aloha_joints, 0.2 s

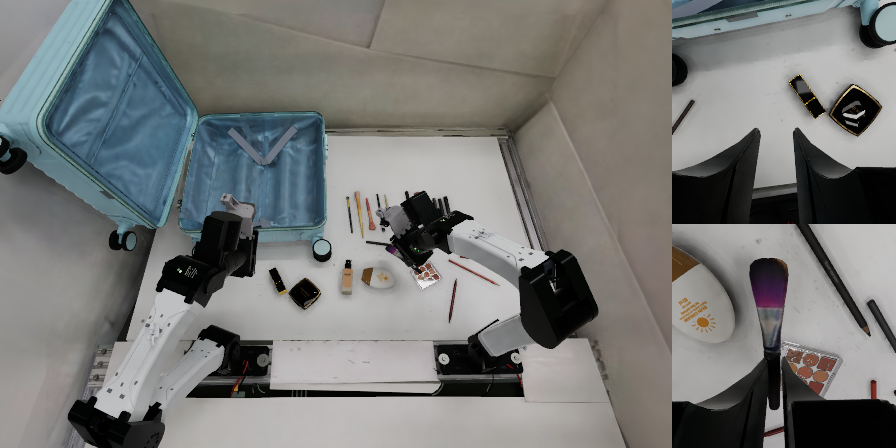R joints 30 85 52 -36 -7 -14, 244 -154 68, 25 28 -93, 71 -70 -2, 11. L joints -21 45 49 -53 -7 -8, 198 249 188, 65 -11 -75, -17 -98 0, 28. Camera -168 40 965, 51 0 -86, -1 -100 0
[-0.370, 0.781, 0.858, -0.929, -0.123, -0.145, 0.29, 0.520, 1.485, 0.902, -0.626, -0.116, -0.243, 0.11]

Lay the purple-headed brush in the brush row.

[-0.370, 0.781, 0.858, -0.929, -0.123, -0.145, 0.30, 0.458, 1.617, 1.059, -0.589, -0.035, -0.061, 0.00]
